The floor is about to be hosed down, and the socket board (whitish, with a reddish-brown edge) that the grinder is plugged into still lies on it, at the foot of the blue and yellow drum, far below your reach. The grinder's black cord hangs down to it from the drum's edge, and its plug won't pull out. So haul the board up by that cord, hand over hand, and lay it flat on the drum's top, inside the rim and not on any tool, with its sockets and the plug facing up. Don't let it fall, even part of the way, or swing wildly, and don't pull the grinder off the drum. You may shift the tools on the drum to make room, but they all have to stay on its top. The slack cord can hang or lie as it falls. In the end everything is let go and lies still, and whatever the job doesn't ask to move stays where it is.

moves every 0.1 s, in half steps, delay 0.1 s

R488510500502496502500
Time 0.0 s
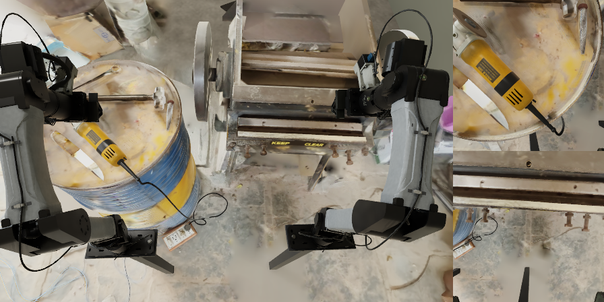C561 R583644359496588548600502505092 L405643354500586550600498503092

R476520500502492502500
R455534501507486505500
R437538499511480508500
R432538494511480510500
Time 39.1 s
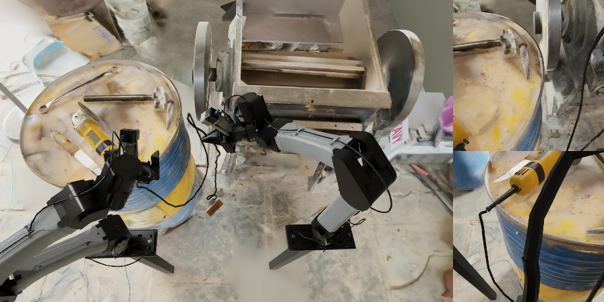C561 R482678356411544505506501600005 L440665339510546588599504487091

R487394518502512510496 L532494474507500491500
R487416516503512508496 L518490488507494491500
R487414518503514508496 L518494490507492493500
R489412519501516508496 L524500487507494493500
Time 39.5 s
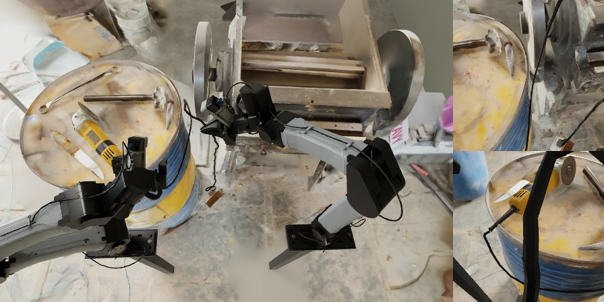C561 R482666357409540508509501600005 L446666335515544588598503482091

R489398521501516508496 L535506483507498495500
R489414519503514508496 L519502493507494493500
R487406516504514511496 L520504491507494493500
R488404514504514511496 L526510488507496495500
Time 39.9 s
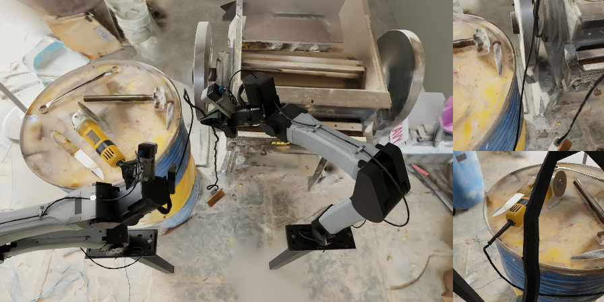C561 R482655358408537512513502599005 L452668332518543588598502479091

R488392514504516511496 L537518483507498497500
R488412514505514509496 L522512491507496497500
R488406512505514509496 L520512491507496495500
R488402512505516509496 L526512486507498495500
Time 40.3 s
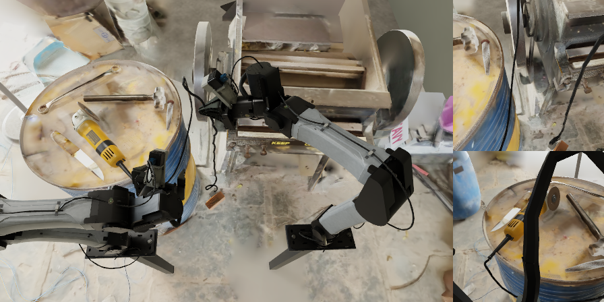C561 R482644358407534515517502599005 L458670328520542589597502477091

R488390514504518511496 L539520482507500497500
R490410515504516511496 L526514490507498497500
R492408515506516511496 L524508491507498493500
R492406513505516509496 L526508490507500493500
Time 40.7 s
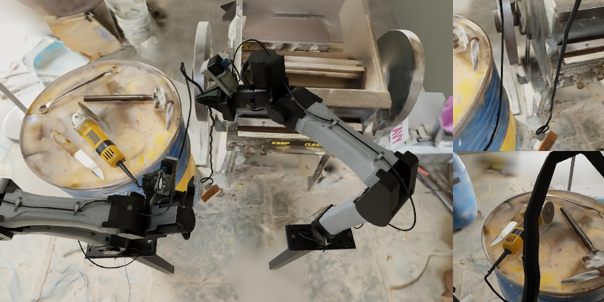C561 R482632358407530519521501598005 L465674325522541588597503475091

R490392513504518511496 L533512485507502495500
R490412515504516511496 L522510491506500499500
R487424516503516508496 L519508493507500497500
R487440520499516506496 L519504493507500495500
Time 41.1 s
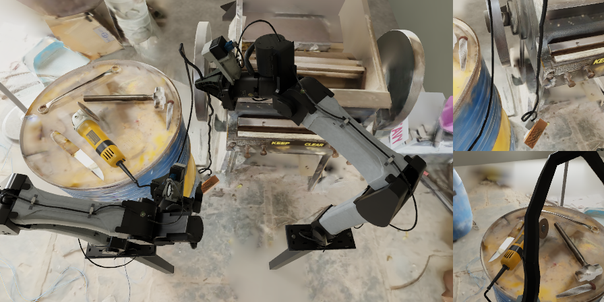C561 R482619358406525524524500597005 L470677323524540588596503472091

R485438520501516506496 L519506493507500497500
R482450524499514504496 L515504496
R482462526497514504496 L512500498505500497500
R480472527498514502496 L512496498505500495500
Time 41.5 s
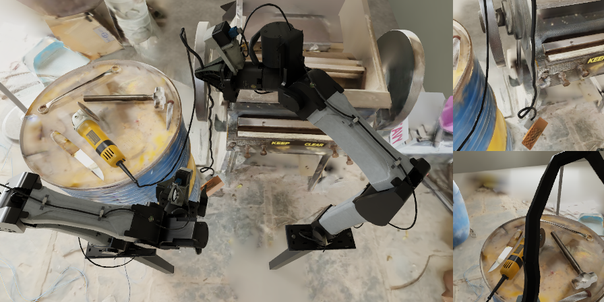C561 R483609357406521526527499596005 L473679321525539588596503471091

R480478527498514502496 L510496498505500497500
R480480527498512502496 L508498497
R482478526500512502496 L508496499
R482484526500512502496 L508492499505498495500
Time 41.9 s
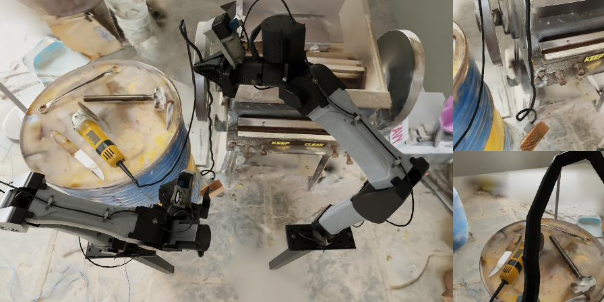C561 R482606357406520528528500596005 L475680320526539588595503470091

R482484526498512502496 L510490499505498495500
R482484526498512500496 L510490499505500495500
R484484526498512500496 L510488501505500495500
R482488526500512502496 L506488501505498495500
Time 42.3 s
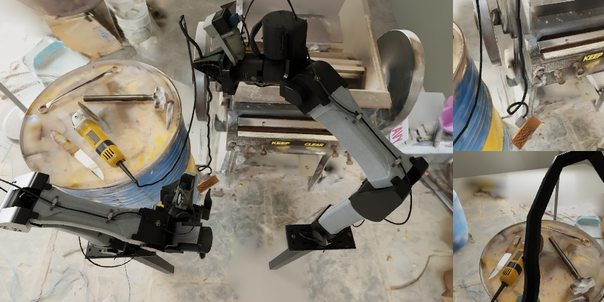C561 R482603357406520528529500596005 L476681319527539588595503470091

R482494526500512502496 L504488503
R482498526498512500496 L504488503
R482498524498510500496 L501486504
R482498524498510500496 L501486504
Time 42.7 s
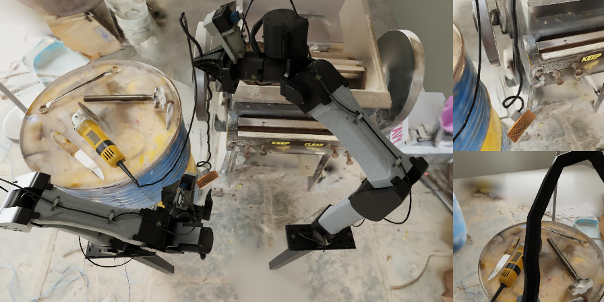C561 R482602358407520530530500595005 L476681319527539588595503470091

R487500520498508500496 L502488502
R492500515500506500496 L502490502
R497498508 L502492500
R500494502 L502496500
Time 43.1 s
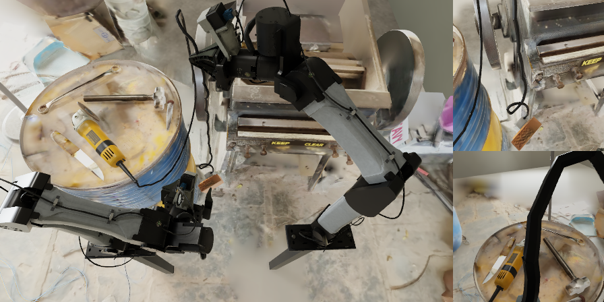C561 R480603360408521533533500594005 L476680320527537589596502471091

R500494500
hold
hold
hold
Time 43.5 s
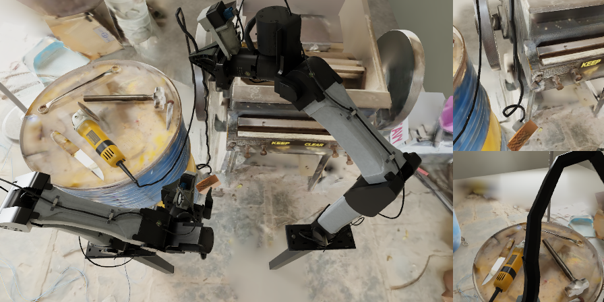C561 R480602360408520533534500594005 L477679320527536589596502471091

hold
hold
hold
hold
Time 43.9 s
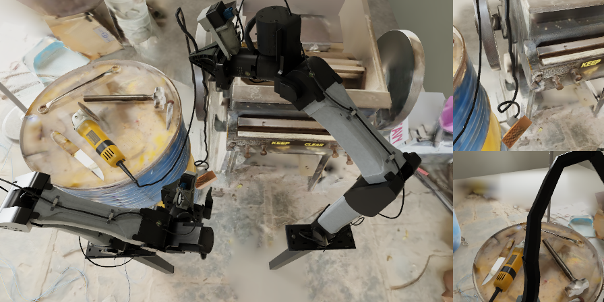C561 R480602360408520533534500594005 L477679320527536589596502471091

hold
hold
hold
hold
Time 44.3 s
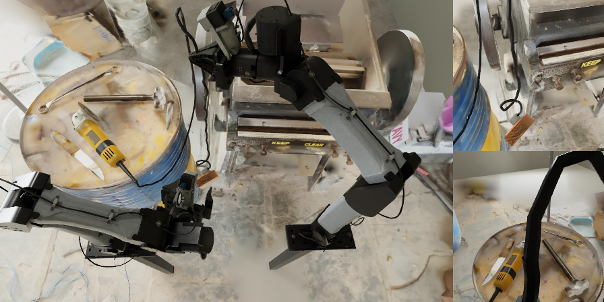C561 R480602360408520533534500594005 L477679320527536589596502471091

hold
hold
hold
hold
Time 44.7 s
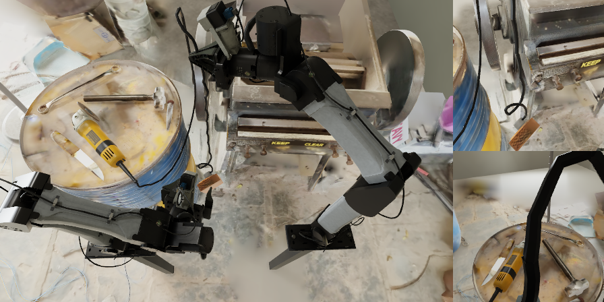C561 R480602360408520533534500594005 L477679320527536589596502471091

hold
hold
hold
hold
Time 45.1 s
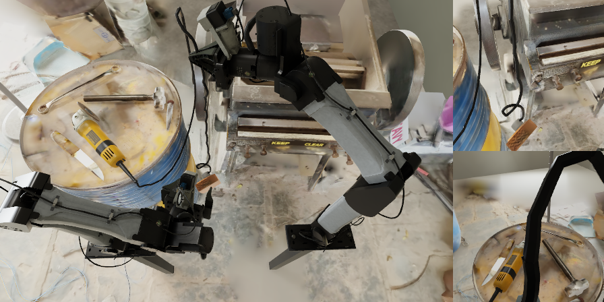C561 R480602360408520533534500594005 L477679320527536589596502471091

hold
hold
hold
hold
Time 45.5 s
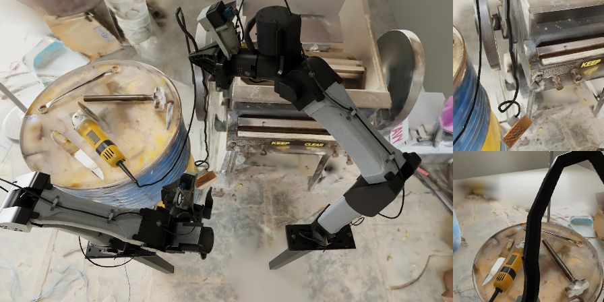C561 R480602360408520533534500594005 L477679320527536589596502471091

hold
hold
hold
hold
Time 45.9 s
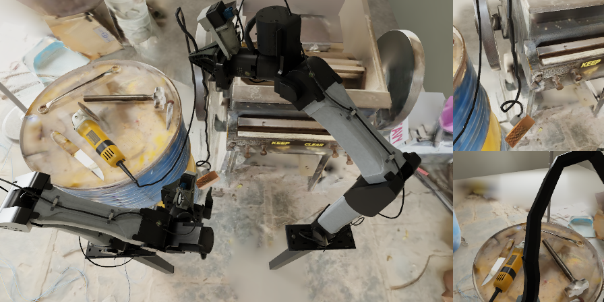C561 R480602360408520533534500594005 L477679320527536589596502471091

hold
hold
hold
hold
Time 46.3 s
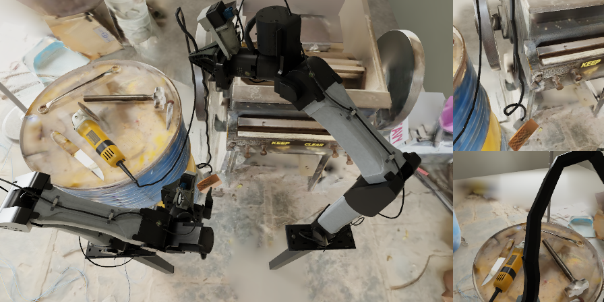C561 R480602360408520533534500594005 L477679320527536589596502471091

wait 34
L502514516
L503528533502502500500
L492550553505502509500
L482568564507504521500
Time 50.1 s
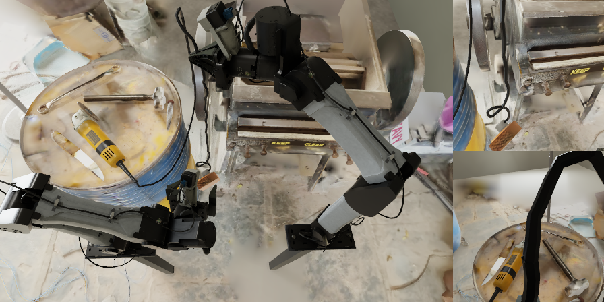C561 R480602360408520533534500594005 L480680322530534589595491472091

L483570562508506527500
L485576560507508531500
L487584561506510531500
L487584559504510531500
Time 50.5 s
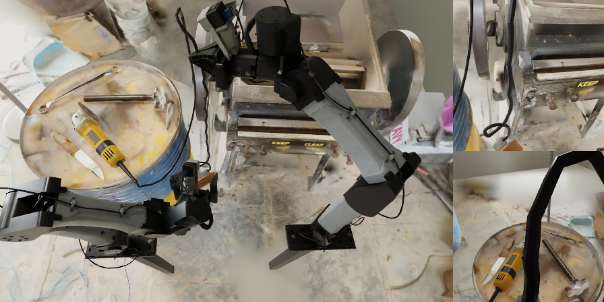C561 R480602360408520533534500594005 L481687334529529591596489473091

L488586557502510531500
L492584555502510527500
L492584551500510524500
L496578554501512522500
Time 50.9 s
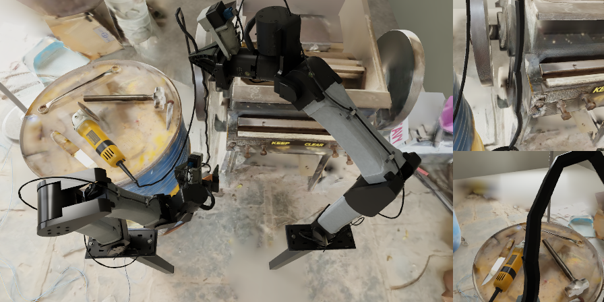C561 R480602360408520533534500594005 L481697346527526593596493474091

L499568559501512518500
L502560555502510516500
L509542536502510514500
L515524533503510508500
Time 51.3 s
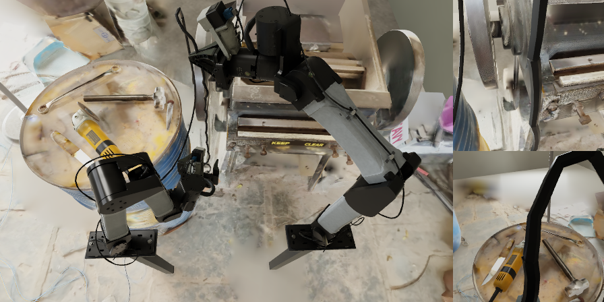C561 R480602360408520533534500594005 L481707356527526593596499473091

L513514532505508505500
L511514534504506503500
L508516527503506505500
L507512523503506505500
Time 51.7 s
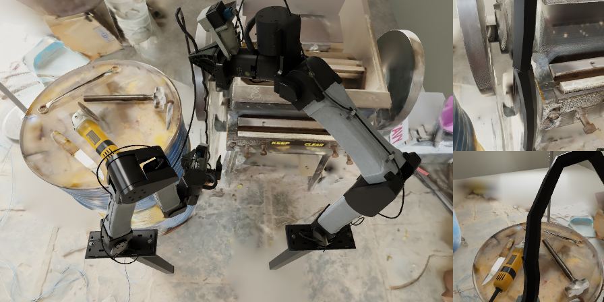C561 R480602360408520533534500594005 L483709362528523593596501471091

L505510519501506504500
L504510517501506504500
L502508516
L502510516502504502500
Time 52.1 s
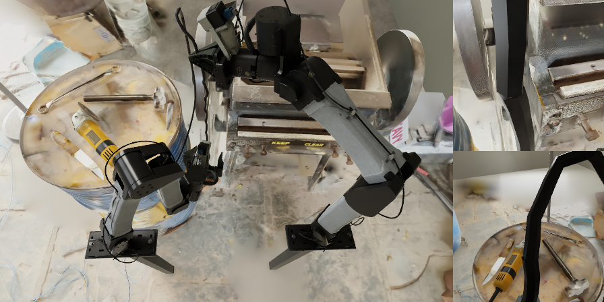C561 R480602360408520533534500594005 L484710365529522593595502470091

L502508514
L501506510502504502460
L497506506500504502460
L496506501500502502460
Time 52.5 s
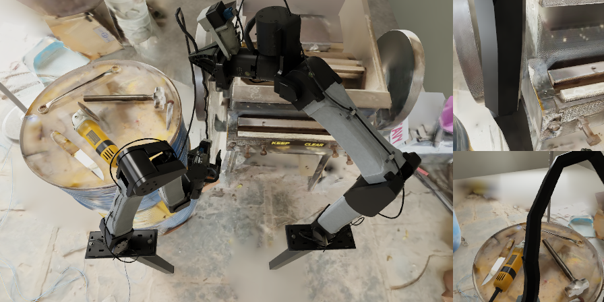C561 R480602360408520533534500594005 L485711367529521593595502470062

L496504501500502502460
L496506501500502502460
L496504501500502502478
L496504499
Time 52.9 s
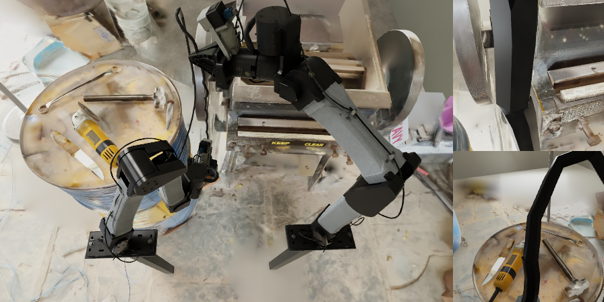C561 R480602360408520533534500594005 L485711367530521593595502469004

L498504500
L498504498
L496504497
L496504497
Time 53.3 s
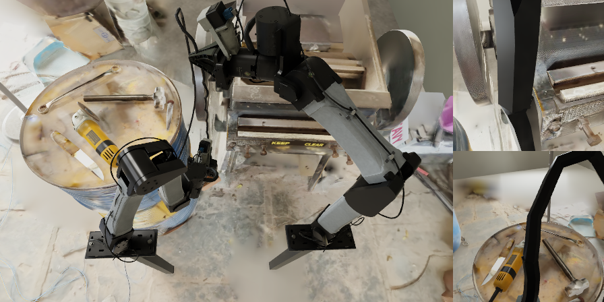C561 R480602360408520533534500594005 L485711367530521593595502469004

L496504499
L496504497
L496504497
L496504497
L498504498
L498504498
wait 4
R503498505500502500496 L500486500
R504500511 L500472500
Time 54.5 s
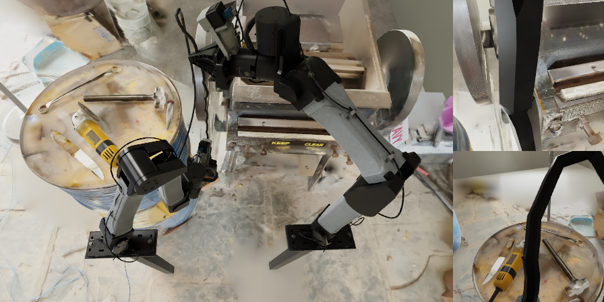C561 R480603361408520533534500594005 L485711367530521593595502469004

R514502528500506502496 L500440500502498500496
R522502544500510502496 L504406503505498495496
R526506554500512500496 L507384505510498489496
R531522567496514497496 L511366508513496484496
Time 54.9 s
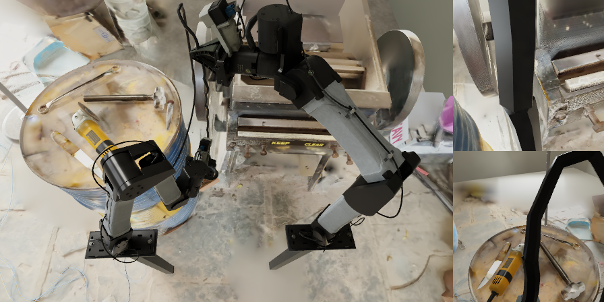C561 R481601363408517535536499593005 L483709366528529591594508468004

R531530577494514497496 L515352510515496480496
R530538587493516495496 L518336513520494477496
R516544569489510492496 L524354518522494475496
R505542547489506492496 L523374522522494473496
